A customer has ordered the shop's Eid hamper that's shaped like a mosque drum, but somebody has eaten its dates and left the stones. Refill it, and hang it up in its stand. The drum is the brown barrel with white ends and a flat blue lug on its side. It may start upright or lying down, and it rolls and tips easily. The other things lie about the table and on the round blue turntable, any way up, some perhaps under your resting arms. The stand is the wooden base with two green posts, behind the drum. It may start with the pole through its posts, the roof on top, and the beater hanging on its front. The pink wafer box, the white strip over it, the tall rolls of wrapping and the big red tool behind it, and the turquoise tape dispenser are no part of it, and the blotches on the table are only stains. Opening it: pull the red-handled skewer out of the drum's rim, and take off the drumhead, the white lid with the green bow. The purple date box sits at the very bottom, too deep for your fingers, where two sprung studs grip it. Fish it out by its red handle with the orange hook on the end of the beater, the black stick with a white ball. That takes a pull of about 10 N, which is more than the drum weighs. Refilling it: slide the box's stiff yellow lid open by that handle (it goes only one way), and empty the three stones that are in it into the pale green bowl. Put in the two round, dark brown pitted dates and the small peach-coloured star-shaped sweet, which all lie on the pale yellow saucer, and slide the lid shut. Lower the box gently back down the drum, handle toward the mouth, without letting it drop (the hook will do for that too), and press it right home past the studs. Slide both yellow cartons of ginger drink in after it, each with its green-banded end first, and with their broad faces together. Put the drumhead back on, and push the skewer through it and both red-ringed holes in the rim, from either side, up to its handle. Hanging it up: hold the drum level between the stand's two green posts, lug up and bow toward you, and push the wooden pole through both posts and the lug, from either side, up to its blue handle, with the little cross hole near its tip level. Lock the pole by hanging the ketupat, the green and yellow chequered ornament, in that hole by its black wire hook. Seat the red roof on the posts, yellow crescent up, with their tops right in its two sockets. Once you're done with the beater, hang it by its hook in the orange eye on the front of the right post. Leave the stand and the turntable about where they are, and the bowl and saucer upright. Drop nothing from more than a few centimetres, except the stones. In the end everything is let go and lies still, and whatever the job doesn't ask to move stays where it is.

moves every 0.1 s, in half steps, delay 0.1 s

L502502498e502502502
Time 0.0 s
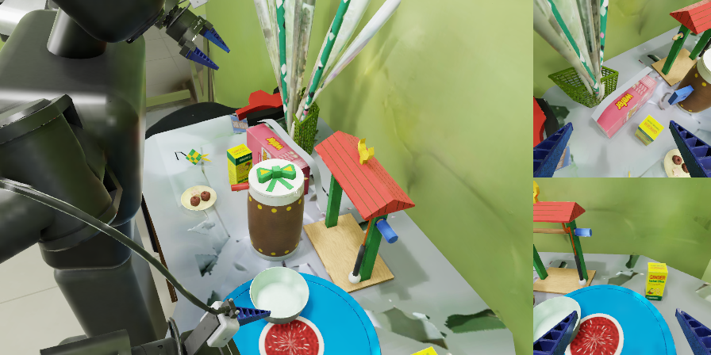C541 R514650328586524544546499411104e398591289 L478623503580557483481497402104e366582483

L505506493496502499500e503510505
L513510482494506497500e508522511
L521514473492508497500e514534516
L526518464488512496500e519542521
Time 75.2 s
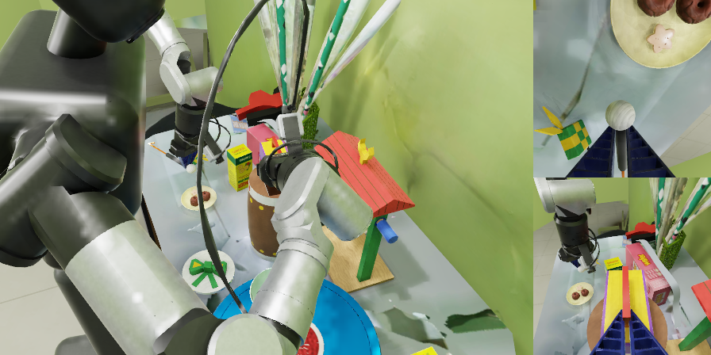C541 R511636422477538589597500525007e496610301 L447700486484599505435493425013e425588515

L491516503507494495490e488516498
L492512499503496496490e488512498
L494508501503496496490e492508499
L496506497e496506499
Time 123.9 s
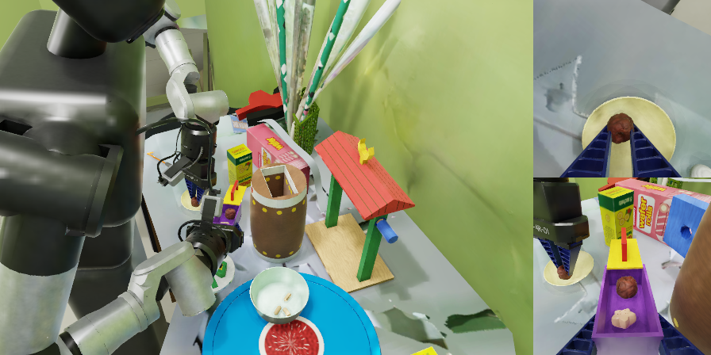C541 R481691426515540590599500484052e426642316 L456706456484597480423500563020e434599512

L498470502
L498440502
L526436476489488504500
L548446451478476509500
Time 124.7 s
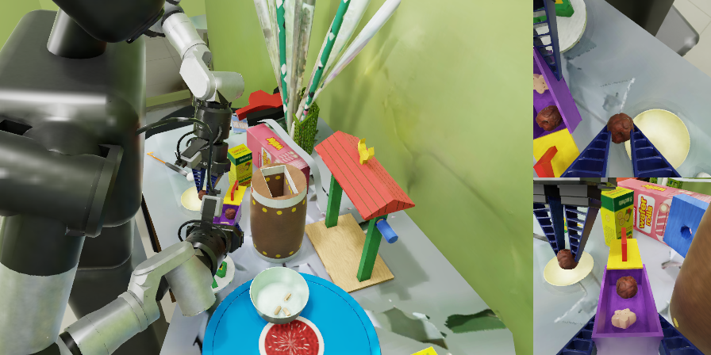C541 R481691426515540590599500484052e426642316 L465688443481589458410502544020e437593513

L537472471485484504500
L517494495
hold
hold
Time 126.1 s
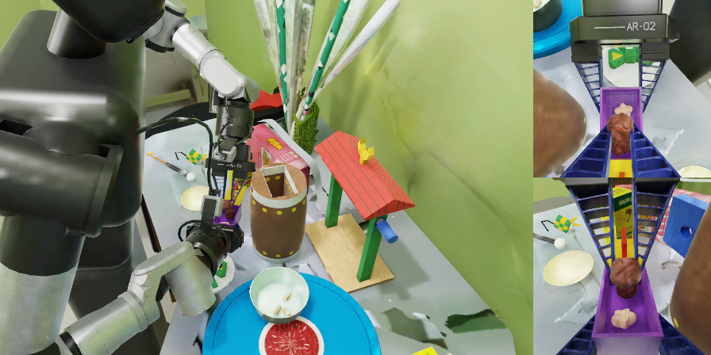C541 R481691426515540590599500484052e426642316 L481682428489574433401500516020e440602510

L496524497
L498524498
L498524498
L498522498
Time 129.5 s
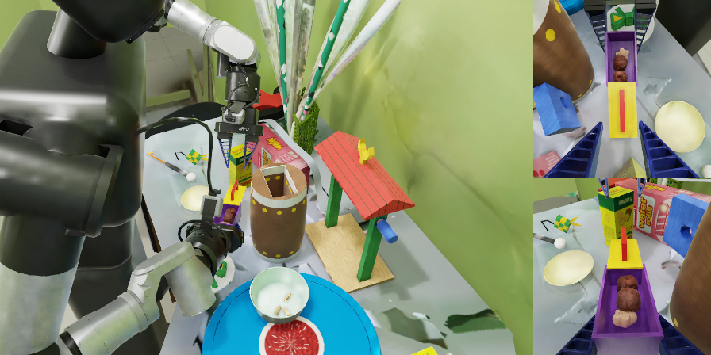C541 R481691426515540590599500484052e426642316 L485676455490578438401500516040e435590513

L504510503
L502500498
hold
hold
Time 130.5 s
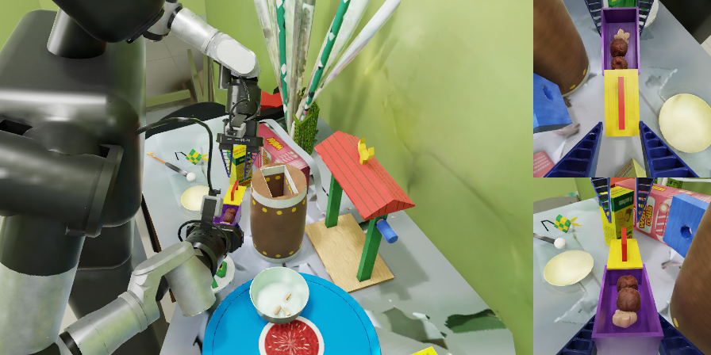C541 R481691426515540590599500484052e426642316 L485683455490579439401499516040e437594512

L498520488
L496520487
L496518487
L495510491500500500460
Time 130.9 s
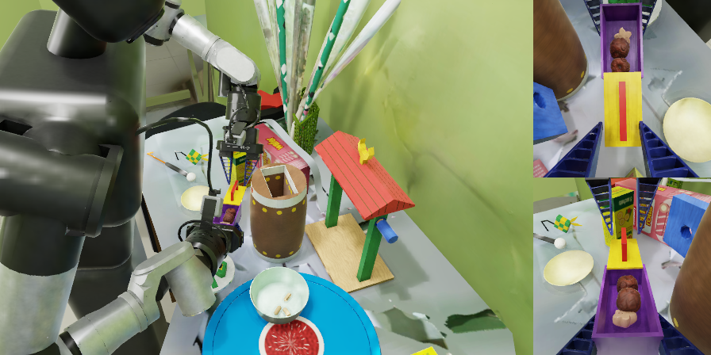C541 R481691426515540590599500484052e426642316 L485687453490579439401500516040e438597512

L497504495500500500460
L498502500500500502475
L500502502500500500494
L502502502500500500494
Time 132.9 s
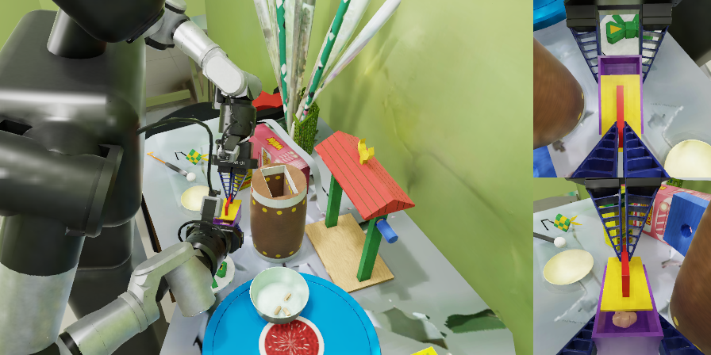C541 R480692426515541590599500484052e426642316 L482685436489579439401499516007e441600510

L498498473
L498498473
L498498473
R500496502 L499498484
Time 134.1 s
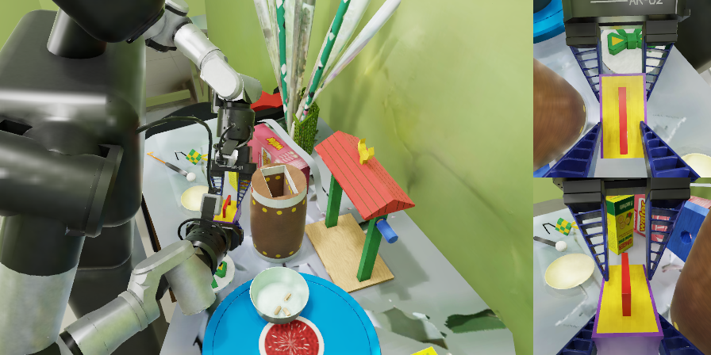C541 R480690427514539591599500484052e426643316 L482685431490579439401500516042e442601510

R501510494
R501510494
R501508494 L501480508
R501506494 L502460514
R501504496 L505452519
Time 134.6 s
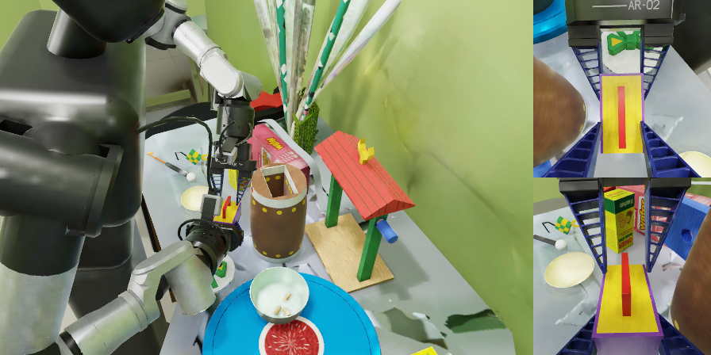C541 R480691426514540591599500484052e426643316 L481682432490579439401499516042e441599510

R501504496 L505452519
R501504496 L504472511
R501504496 L502492502
R501504496
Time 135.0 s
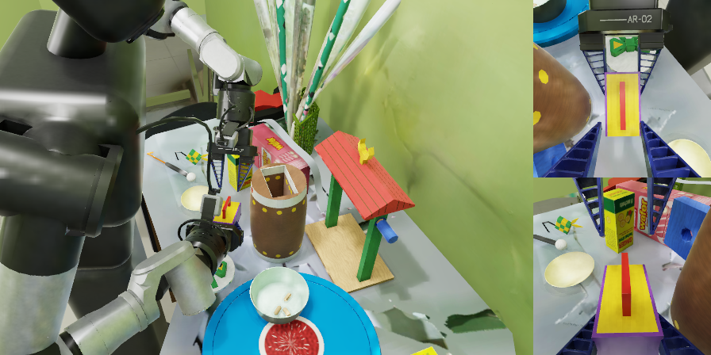C541 R480691426514540591599500484052e426643316 L482675435490579439401499516042e440593512

R501504496
R503504496
R500502498
hold
hold
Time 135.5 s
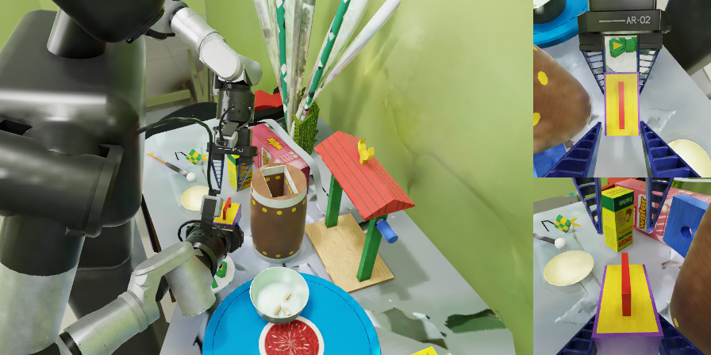C541 R480691426515540590599500484052e426642316 L482675435490579439401500516042e439592512

hold
L489484520512488504500
L474470538521474507500
L469464542521472507500
L467464541521474507500
L480480523514486504500
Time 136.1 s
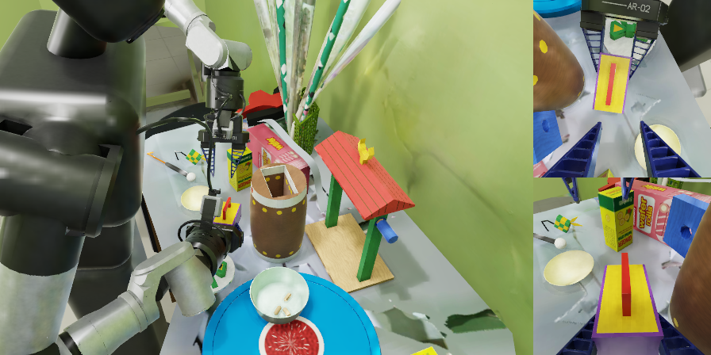C541 R480691426515540590599500484052e426642316 L477669443495586450400493497042e435582514

L494492501
hold
hold
L497504504502498502500e500502500
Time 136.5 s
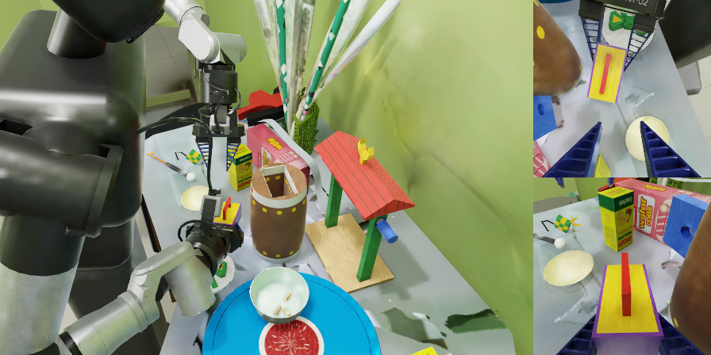C541 R480691426515540590599500484052e426642316 L475668445496588453401492493042e433577514

L490518515505492505500e496508501
L477536529511486510500e492516501
L463550541518480517500e488524502
L455560552523474518500e484530501
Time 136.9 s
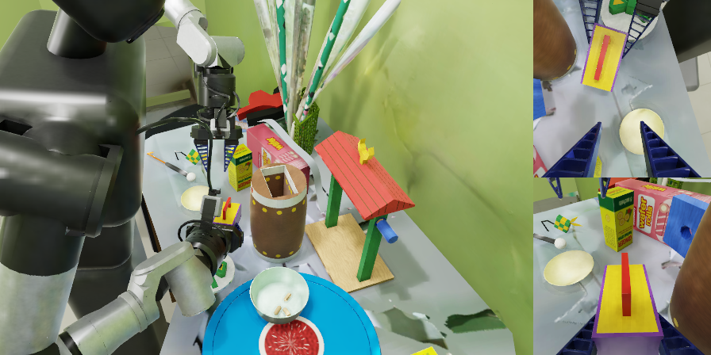C541 R480691426515540590599500484052e426642316 L472673450495591459402488485042e431579515

L450566561526470516500e478532500
L443566566528466517500e472532500
L440562571530462517500e468534499
L438558573532460513500e464532498
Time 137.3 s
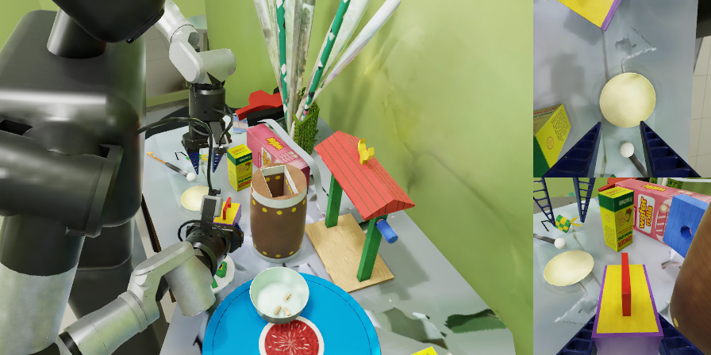C541 R480691426515540590599500484052e426642316 L464684462493596475409483463042e427584515

L440552573533460509500e462528496
L441542566529462507500e462524496
L448532561528466504500e464520494
L456522550524472502500e468516495
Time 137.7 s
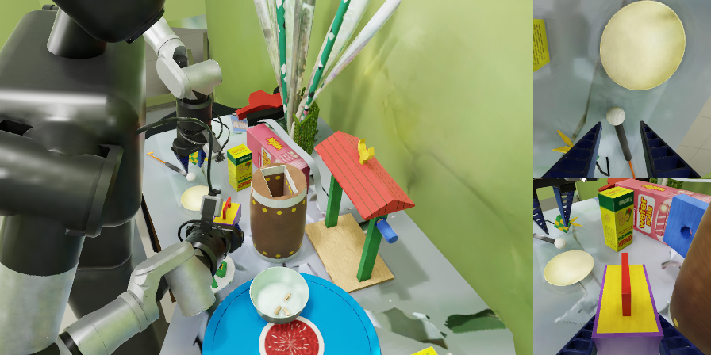C541 R480691426515540590599500484052e426642316 L452696480491600499427492432042e419590514

L466516535518478501500e474510496
L477510519510486502500e484506497
L489504506502494500500e492502499
L496502501
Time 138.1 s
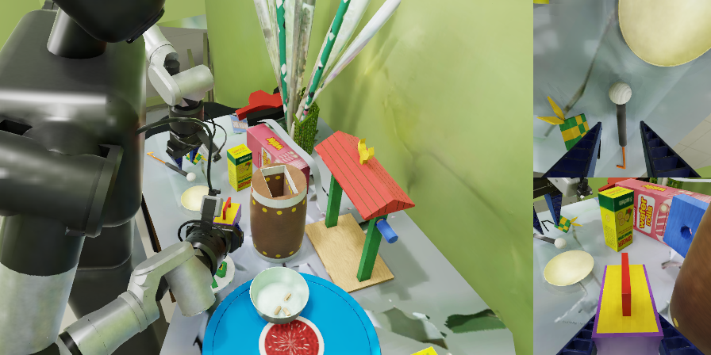C541 R480691426515540590599500484052e426642316 L446698486490599509437500423042e415592513

hold
hold
hold
L498510502
L498518502
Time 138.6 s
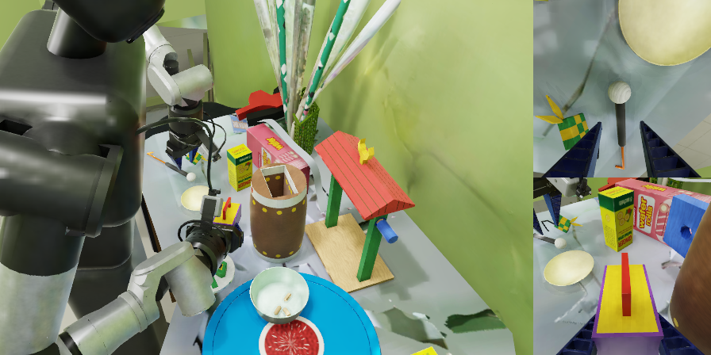C541 R480691426515540590599500484052e426642316 L446698486490599508437500422042e414592513

L496524499
L498524500
L498522500
L498520500
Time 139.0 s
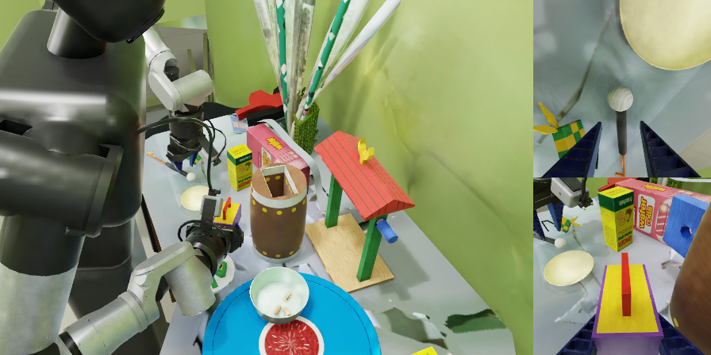C541 R480691426515540590599500484052e426642316 L445703487490599509437500422042e413596512

L498520500e510510500
L498520500e512510500
L499520504
L498520502
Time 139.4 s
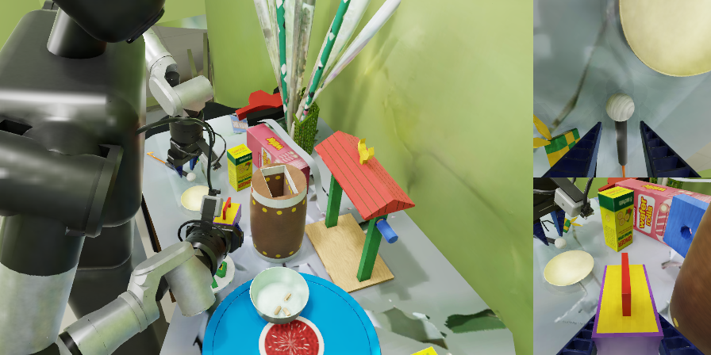C541 R480691426515540590599500484052e426642316 L445707487490599508437500422042e414598512

L498512500
L498504498500498502460
L500502498500498502460
L500502498500500500473
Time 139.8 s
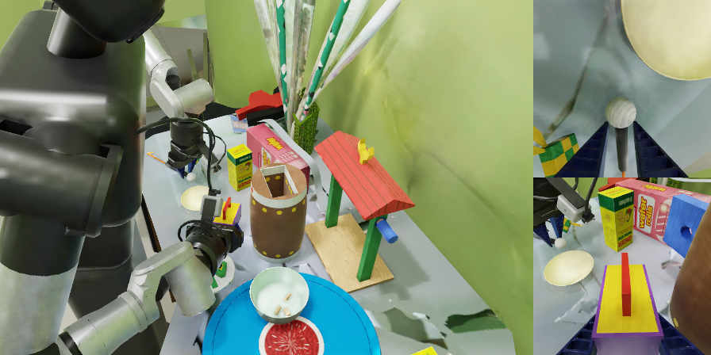C541 R480691426515540590599500484052e426642316 L445709487489599509438500422028e414600511

L500502498500500500489
L499500496500500500489
L499500496500500500489
L499470496
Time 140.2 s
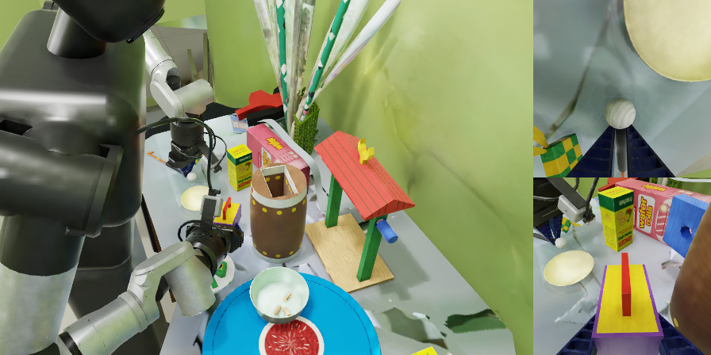C541 R480691426515540590599500484052e426642316 L445709488489599509438501422013e414599512

L498442498
L500458500
L498488498
hold
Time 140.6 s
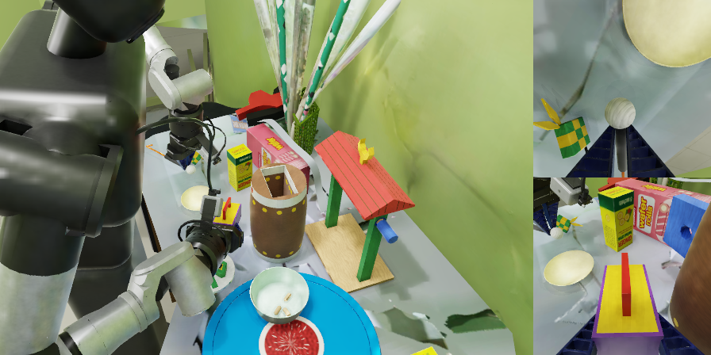C541 R480691426515540590599500484052e426642316 L445702487490599509438501422013e415594513

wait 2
R492466474500496500490
R484430449500490502490
R485412439500488502490
R487410439502490500490
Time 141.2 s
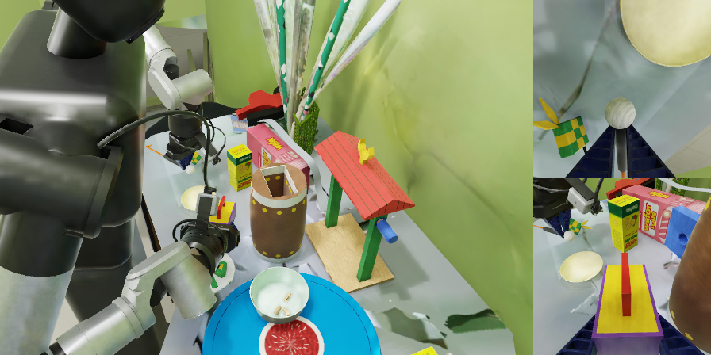C541 R478683419509541591599502489052e425639309 L445702487489599509438500422013e415594513

R493408444502490500490
R498406449502488500490
R516400464502486498490
R530400474500486500490
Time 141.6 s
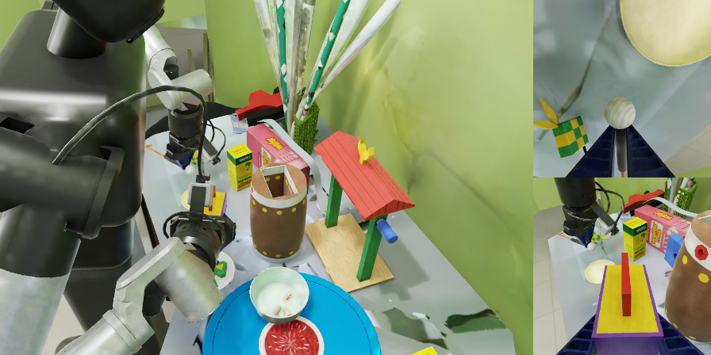C541 R476664408500540592600505497052e431634297 L445702487489599509438500422013e415594513

R548402493502488498490
R558408507503488496490
R564412518500488498490
R571416523500490498490
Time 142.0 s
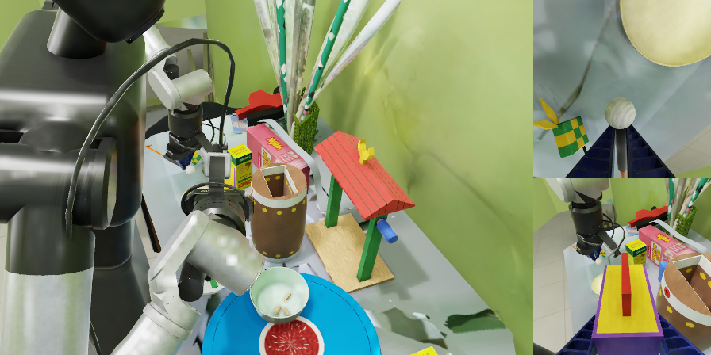C541 R484644407491539592599507507052e452633295 L445702487489599509438500422013e415594513

R573416526502490498490
R573418526502490500490
R546452515e575468512
R517484505e525480494
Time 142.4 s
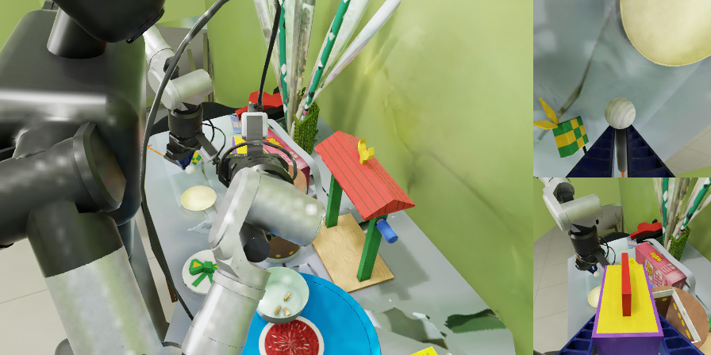C541 R497628412484538591599508514052e476630302 L445702487489599509438500422013e415594513

hold
hold
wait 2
R508502503e502500502
R523512508503498496490e506504511
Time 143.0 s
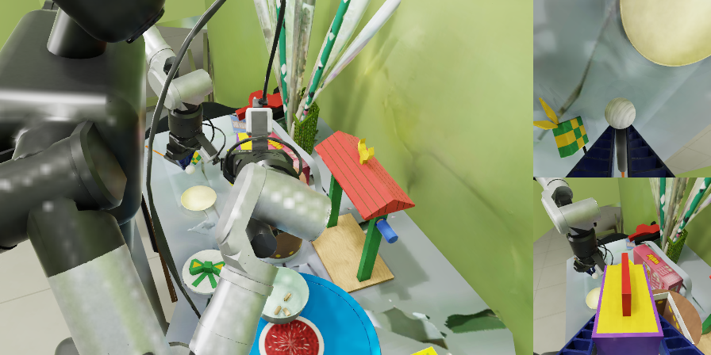C541 R498627412484538591599508514052e479628301 L445702487489599509438500422013e415594513

R540528515505494497490e510510524
R549542520505492497490e515512535
R551552522503490496490e518512539
R545556523505488497490e518510541
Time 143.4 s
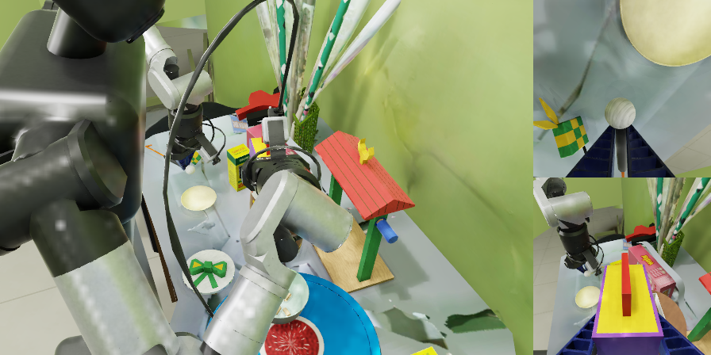C541 R506634415481536591598503520052e481630306 L445702487489599509438500422013e415594513

R537556522504490499490e516510537
R525548518502492500490e511506530
R512530512e509504520
R505512505e503502509
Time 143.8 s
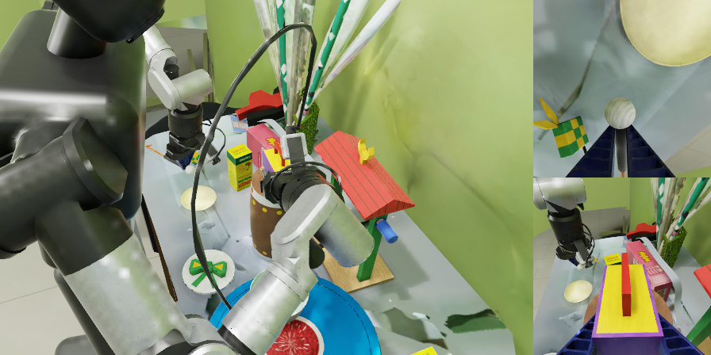C541 R513643419475534591596500526052e484632312 L445702487489599509438500422013e415594513

hold
hold
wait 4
R500506502500498498490
R497512504
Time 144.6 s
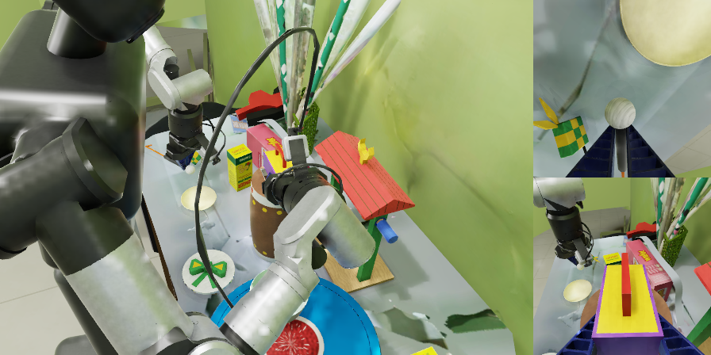C541 R513645420474534591596500527052e484632313 L445702487489599509438500422013e415594513

R497516506
R497516506e504492490
R497510504e506488487
R498510502
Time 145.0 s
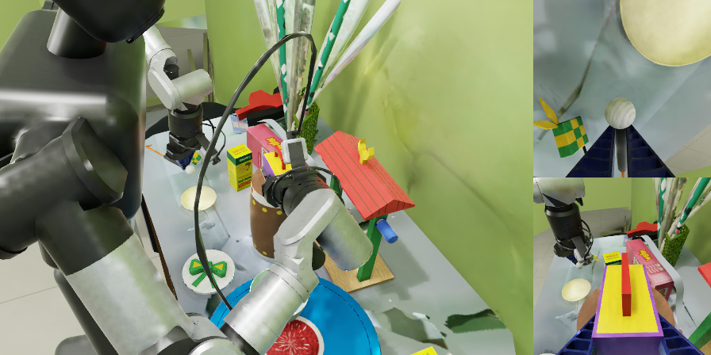C541 R513647421474533591596499528052e484632313 L445702487489599509438500422013e415594513

R497510504
R499510504
R497508506
R497508506502500500490
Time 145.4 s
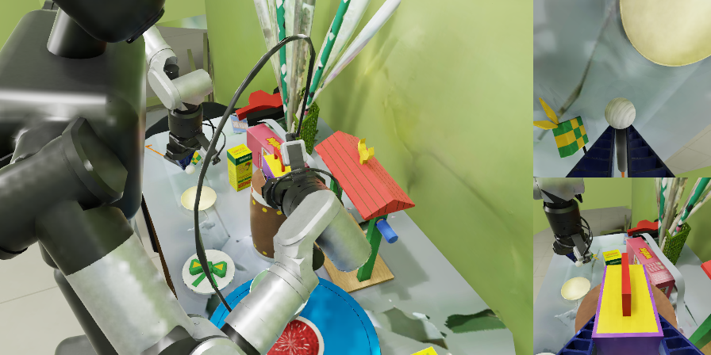C541 R513649422474534590596499528052e484632313 L445702487489599509438500422013e415594513

R497506506
R498508502506500503490
R498508500510500504490
R501510496510502504490e489504494
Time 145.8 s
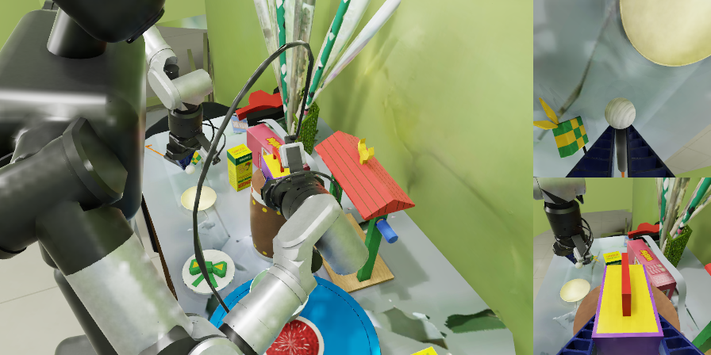C541 R512650423473532591596498529052e484632314 L445702487489599509438500422013e415594513

R503508496510502504490e491504494
R501512494508500503490
R501510496507500505490
R500508498
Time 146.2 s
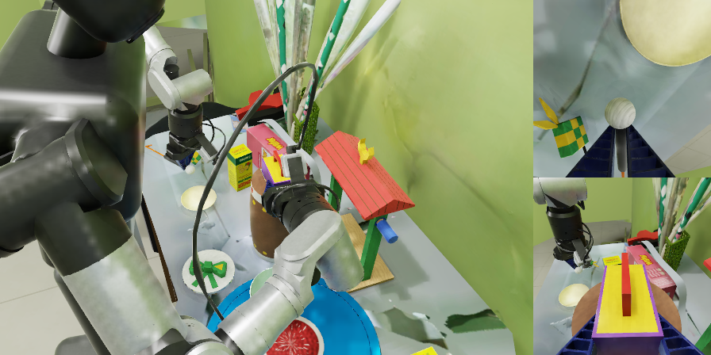C541 R513651422473525593596498528052e481634313 L445702487489599509438500422013e415594513

R500510498
R500506498
R500504498
hold
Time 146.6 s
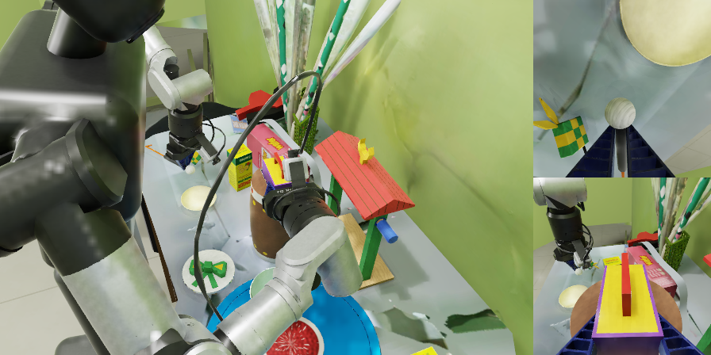C541 R513653422473523594596499528052e481635314 L445702487489599509438500422013e415592513

hold
L512462478486506498490
L524424453472514496490
L536408449469518493490
L535408447469518493490
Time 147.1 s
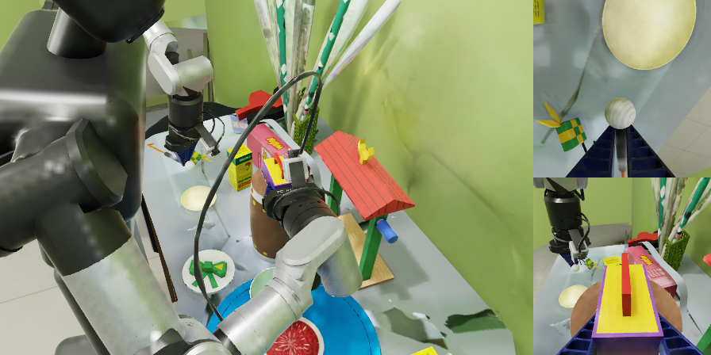C541 R513653422473523594596499528052e480635314 L447692481490599496433490426013e418580514

L536408449471518493490
L533408448471518493490
L536408451471516493490
L536408453471516493490
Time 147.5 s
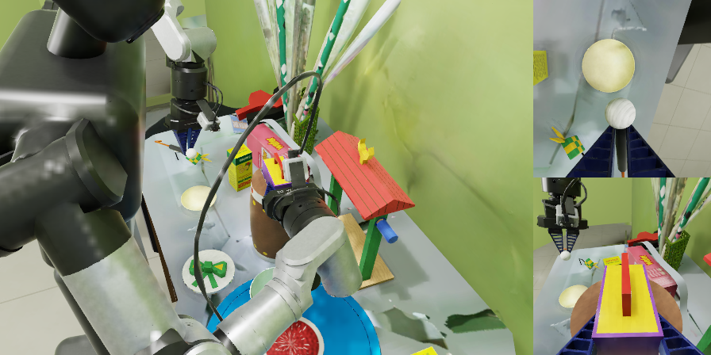C541 R513653422473523594596499528052e480635314 L453672468491596473424476440013e424556510

L538410453471516491490
L538410453471516491490
L536408453471516493490
L536408453471516493490
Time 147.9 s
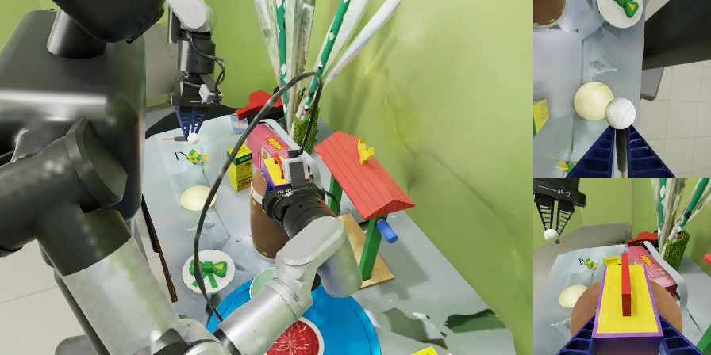C541 R513653422473523594596499528052e480635314 L458653457490587452416466457013e423544505

L536408451471516491490
L536408449469516491490
L535406447469516493490
L535406447469518493490
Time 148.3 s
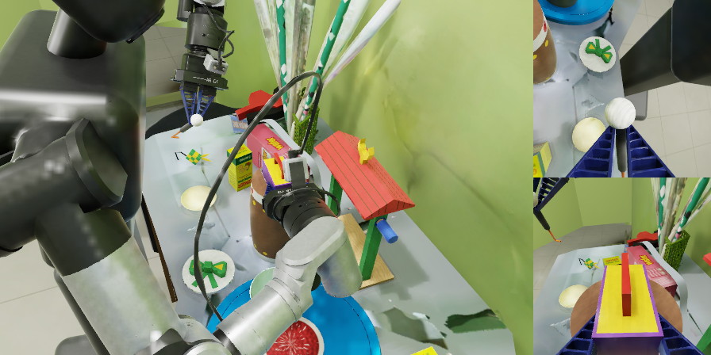C541 R513653422473523594596499528052e480635314 L464633446486575435411461475013e421547506

L535406447469518491490
L535406447467516491490
L523444469481510493490
L511482492495502495490
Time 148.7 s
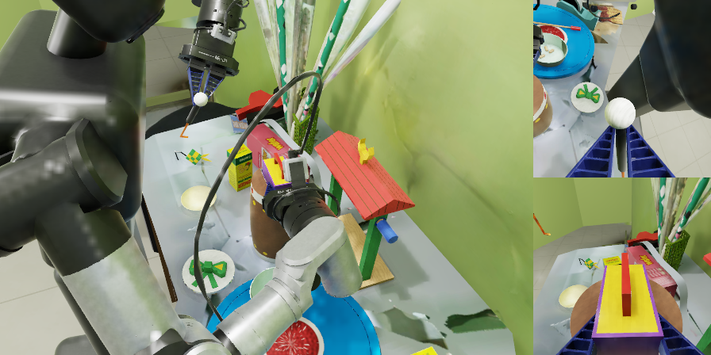C541 R513653422473523594596499528052e480635314 L470615436480560422408461494013e425558511

L504498501
hold
L509498491496500497490e505512505
L533496471486496486490e509530507
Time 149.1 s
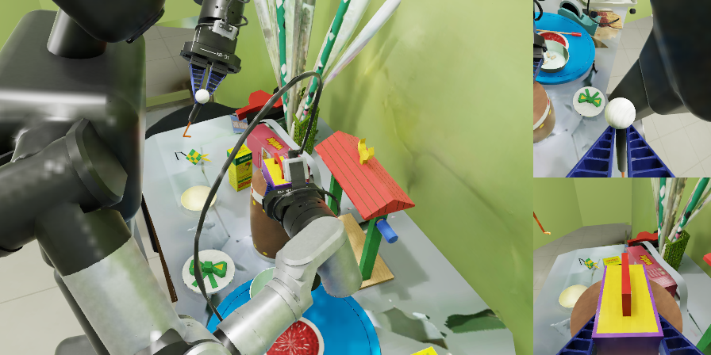C541 R513653422473523594596499528052e480635314 L471614435481559421408462495013e426561512

L565488450476490474490e510546512
L585476439467484466490e510560512
L597458438462478459490e506570511
L601446451462472461490e499572508
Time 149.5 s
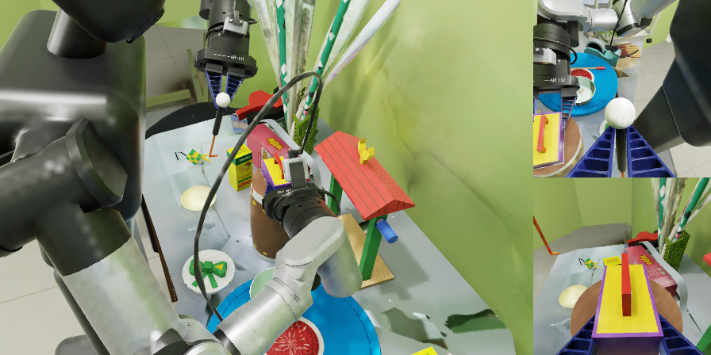C541 R513653422473523594596499528052e480635314 L483612426495548412403477493013e428568514

L594444470465470466490e495568505
L575450488472474473490e492556501
L545466499482482483490e492534501
L518484501493492493490e496514499
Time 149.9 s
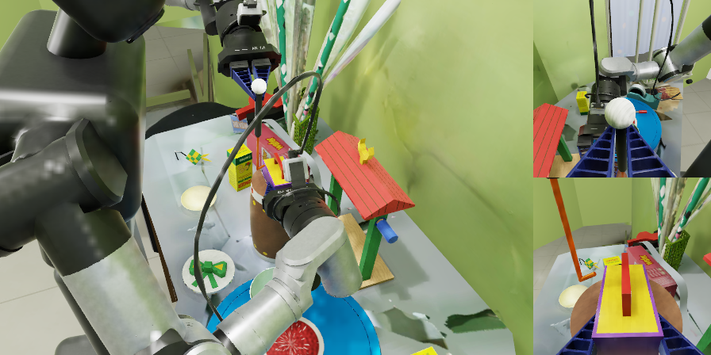C541 R513653422473523594596499528052e480635314 L502601419523523405403498476013e427582515

L504496501
hold
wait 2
L508502501
L514508502500502498490
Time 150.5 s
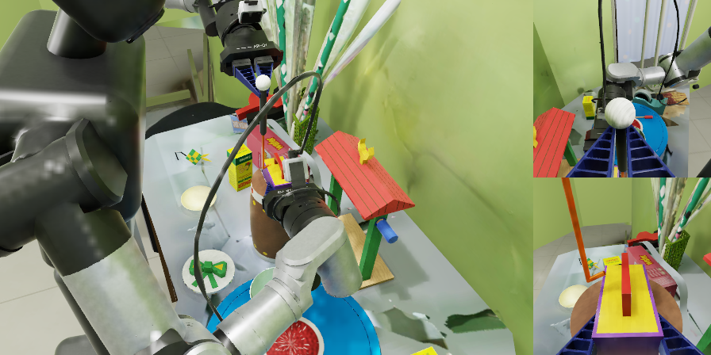C541 R513653422473523594596499528052e480635314 L504599419527519406404499472013e426584515

L516508503
L518506503
L517502505
L517500505
